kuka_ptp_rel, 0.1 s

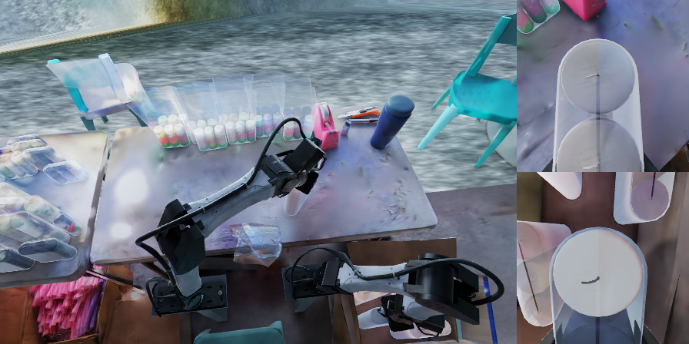R joints -116 125 32 14 -5 -28, -103 -446 -140, 0 -22 -97, -100 -4 1, 48. L joints -58 101 91 -45 -10 -14, 273 -172 206, 46 -38 -80, -64 -76 -1, 48. Camera -148 -11 941, 52 -3 -85, -10 -99 -3

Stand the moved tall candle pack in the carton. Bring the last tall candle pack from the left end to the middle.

R: PTP_REL {A1 -1.27, A2 3.87, A3 0.94, A4 3.12, A5 0.28, A6 1.68}
R: GRIP(6.1)
L: PTP_REL {A1 -0.09, A2 -0.01, A3 -0.63, A4 0.56, A5 -0.06, A6 -0.08}
L: GRIP(6.2)
